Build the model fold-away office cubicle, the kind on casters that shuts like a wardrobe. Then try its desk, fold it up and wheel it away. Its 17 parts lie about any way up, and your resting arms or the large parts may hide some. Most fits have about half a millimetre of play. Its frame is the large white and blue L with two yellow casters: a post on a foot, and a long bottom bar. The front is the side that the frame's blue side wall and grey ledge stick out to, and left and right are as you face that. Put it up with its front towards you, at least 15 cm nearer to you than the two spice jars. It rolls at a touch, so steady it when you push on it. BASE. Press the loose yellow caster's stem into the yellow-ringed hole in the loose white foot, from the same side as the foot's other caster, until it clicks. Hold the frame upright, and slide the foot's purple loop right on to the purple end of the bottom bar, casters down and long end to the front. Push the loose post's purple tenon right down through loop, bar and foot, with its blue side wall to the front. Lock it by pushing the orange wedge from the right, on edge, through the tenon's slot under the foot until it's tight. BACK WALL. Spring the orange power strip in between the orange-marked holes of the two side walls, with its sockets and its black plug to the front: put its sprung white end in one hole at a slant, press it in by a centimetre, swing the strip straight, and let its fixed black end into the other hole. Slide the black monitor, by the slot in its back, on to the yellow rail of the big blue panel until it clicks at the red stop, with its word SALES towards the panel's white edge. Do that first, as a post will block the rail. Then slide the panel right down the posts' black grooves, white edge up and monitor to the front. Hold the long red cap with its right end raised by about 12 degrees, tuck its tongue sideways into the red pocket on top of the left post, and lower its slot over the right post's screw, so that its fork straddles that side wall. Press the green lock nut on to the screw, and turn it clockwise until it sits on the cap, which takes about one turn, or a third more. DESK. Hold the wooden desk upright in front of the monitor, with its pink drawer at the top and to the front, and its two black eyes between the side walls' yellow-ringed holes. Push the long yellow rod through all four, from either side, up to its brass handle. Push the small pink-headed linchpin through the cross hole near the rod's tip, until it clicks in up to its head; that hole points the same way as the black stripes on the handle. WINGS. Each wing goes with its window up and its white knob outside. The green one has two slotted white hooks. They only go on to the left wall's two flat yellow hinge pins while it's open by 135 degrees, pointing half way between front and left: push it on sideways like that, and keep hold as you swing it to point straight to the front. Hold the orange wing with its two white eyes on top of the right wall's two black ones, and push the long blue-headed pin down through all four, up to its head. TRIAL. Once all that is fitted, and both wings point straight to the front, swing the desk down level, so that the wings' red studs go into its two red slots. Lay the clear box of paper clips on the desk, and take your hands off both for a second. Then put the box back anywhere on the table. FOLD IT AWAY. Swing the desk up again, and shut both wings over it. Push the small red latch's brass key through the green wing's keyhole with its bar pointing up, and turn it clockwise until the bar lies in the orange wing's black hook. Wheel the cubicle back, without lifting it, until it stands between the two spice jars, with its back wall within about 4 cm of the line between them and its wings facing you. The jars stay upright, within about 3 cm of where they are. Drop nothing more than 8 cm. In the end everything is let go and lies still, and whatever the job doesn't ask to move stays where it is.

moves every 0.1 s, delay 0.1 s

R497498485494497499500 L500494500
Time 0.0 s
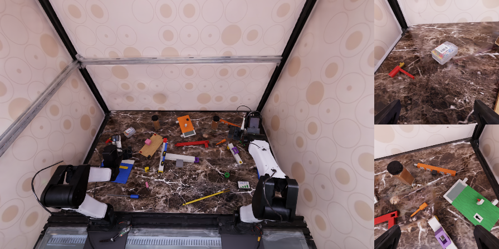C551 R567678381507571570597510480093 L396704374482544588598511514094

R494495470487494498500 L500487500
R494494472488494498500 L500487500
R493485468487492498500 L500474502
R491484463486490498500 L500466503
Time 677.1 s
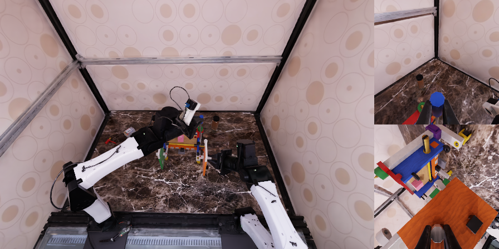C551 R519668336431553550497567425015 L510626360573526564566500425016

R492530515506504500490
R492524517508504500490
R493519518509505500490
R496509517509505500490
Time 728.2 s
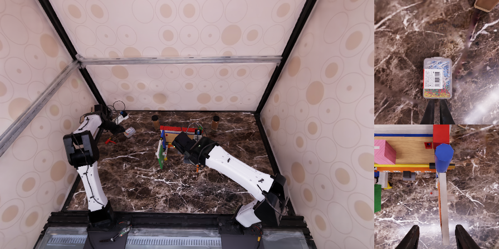C551 R506670340504587550600501492045 L390707405533587537576499434009

R497508504
R497508503
R496507503
R496507502
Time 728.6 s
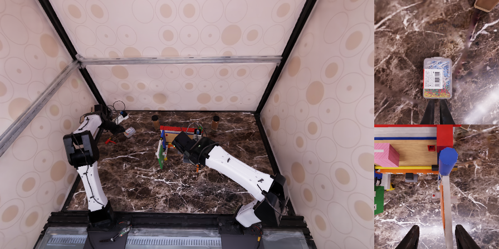C551 R505670341503586550600502492045 L390707405533587537576499434009

R495507502
R494506502
R493505502
R493504503
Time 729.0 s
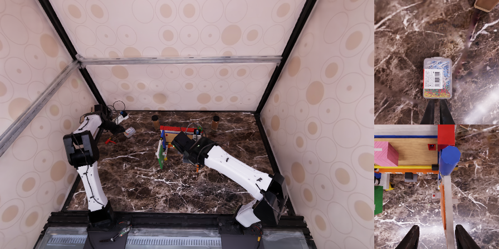C551 R505672341504587549600501492045 L390707405533586537576499434009

R495502502
R496500501
R497498501
R498497500
R498492497
R498486493
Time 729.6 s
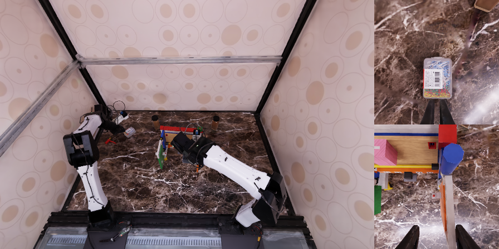C551 R505672341504587549600500492045 L390707405533586537576499434009

R498481490
R499480488
R502487491
R503492494
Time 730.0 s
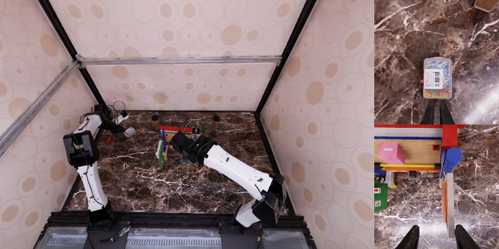C551 R504667339502587549600501493045 L390707405533586537576499434009

R504496497
R502496498
R501495499
R500495499
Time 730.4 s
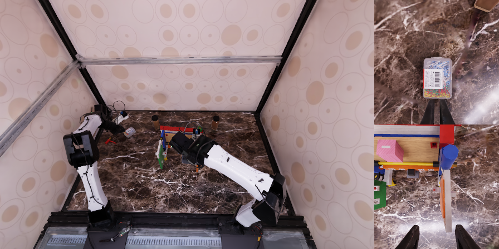C551 R505667338504588548600500492045 L390707405533586537576499434009

R500495500
R500496500
R501498501
hold
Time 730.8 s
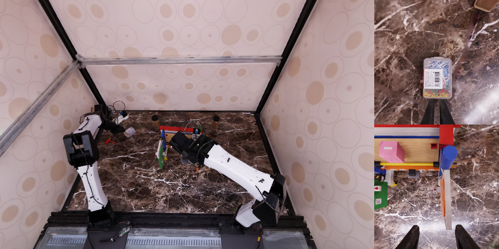C551 R504666338504587549600501492045 L390707405533587537576499434009

hold
hold
R494498507 L500500500500500500540
R488496513 L500500500500500500540
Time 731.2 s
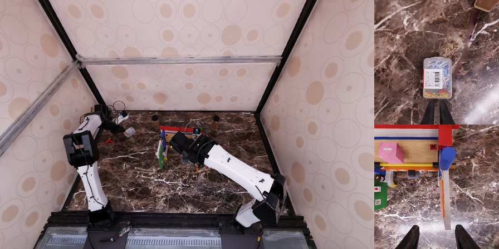C551 R504665338503587549600501491045 L390707405533587537576499434028

R481496521 L500500500500500500540
R479502525499500497500 L500500500500500500523
R478506527498499496500 L500500500500500500513
R480507530498499496500
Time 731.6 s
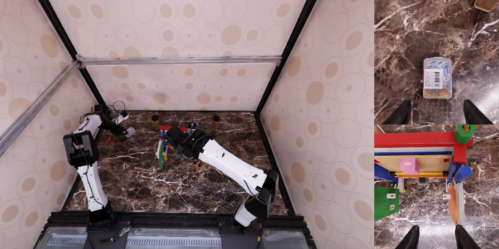C551 R497662344501586551600504491045 L390707405533587537576499434070

R479507534498499496500 L503509504501501499500
R479509535498499496500 L506517507502501498500
R481512532498499496500 L507523509503501498500
R486517526497499496500 L508528509502501498500
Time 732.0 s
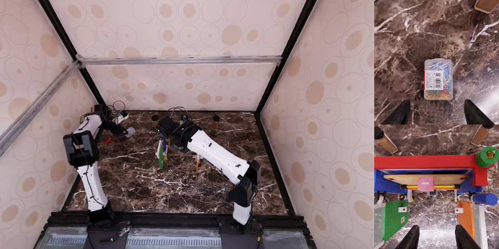C551 R489661355502585552600503491045 L390707406534585539575500434070

R491519522497498496500 L509529509
R494519519497498497500 L509528509
R495518517497499498500 L509530507
R493516516498499499500 L508531504498500498500
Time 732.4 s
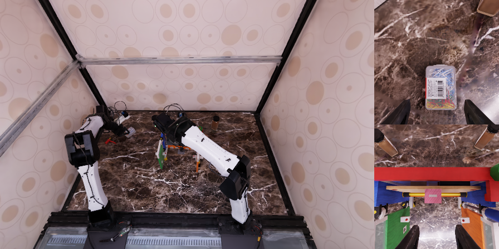C551 R487663360504585552600501491045 L392709409534584542575503433070

R492514513 L507529503497500498500
R494513510 L507529503497500498500
R496512508 L507529503497500498500
R496511508 L508529504497500498500
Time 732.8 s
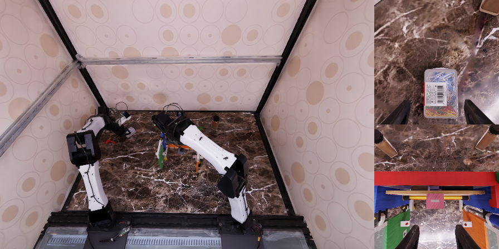C551 R486664361504585552600501491045 L393712410534584542575503434070

R496511508 L507528504
R496512507 L507526503
R497511505497499499500 L505524502
R497508502 L504521502
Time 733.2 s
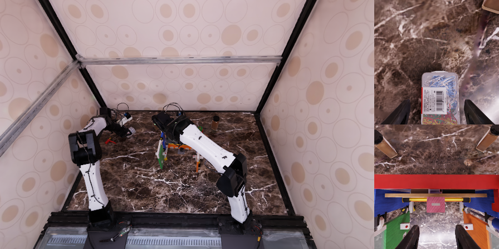C551 R486666363505586551600500491045 L394714410535584541575502434070

R498504500 L504520502
L504520501
L504520501
L504518501
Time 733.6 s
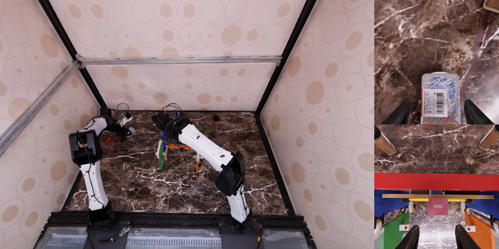C551 R485667363504587550600500492045 L394716411535584541575501434070

L503510501
L501503501
L500498501
L499498501
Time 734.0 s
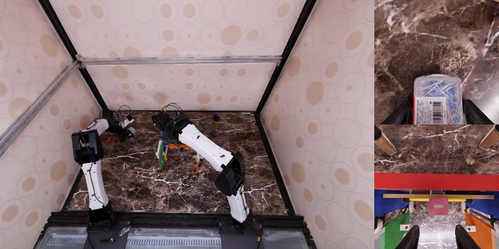C551 R485667363504587550600500492045 L395720411536585540575500434070

L499498500
hold
hold
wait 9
R501506505 L500499500500500500460
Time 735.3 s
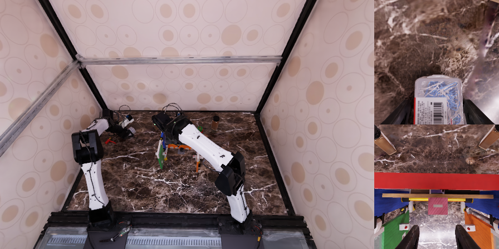C551 R485667363504587550600500492045 L395719411536585540575500433070

R501513509 L500499500500500500460
R501520513 L500499500500500500460
R501526514 L500499500501500500460
R498522511 L500499500501500500460
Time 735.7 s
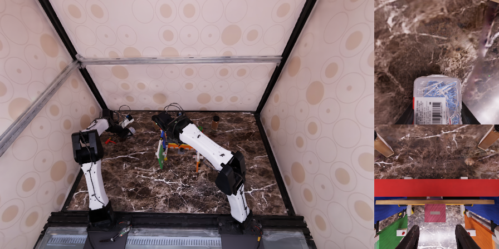C551 R487671366506587550600499490045 L395720411536585539575499433049

R496517508 L500499500501500500460
R494513505 L500493500
R495513503 L500488500
R497513502 L500484500
